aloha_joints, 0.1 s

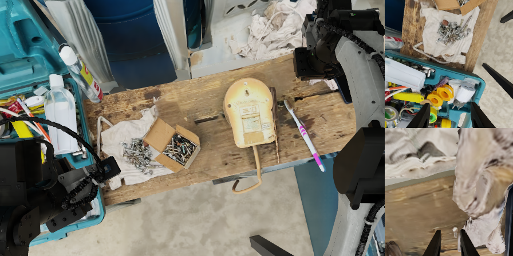R joints -13 141 123 -71 0 -4, 466 -357 20, 1 0 -100, -16 -99 0, 24. L joints -10 88 81 -69 7 64, 310 172 175, 22 -16 -96, -95 -27 -17, 50. Camera 245 -28 818, 19 -4 -98, -22 -98 0
[-0.180, 1.529, 1.414, -1.205, 0.125, 1.120, 0.53, -0.227, 2.459, 2.144, -1.247, 0.001, -0.067, 0.26]

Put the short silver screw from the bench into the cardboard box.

[-0.180, 1.529, 1.414, -1.205, 0.125, 1.120, 0.53, -0.226, 2.514, 2.158, -1.249, 0.002, -0.066, 0.26]
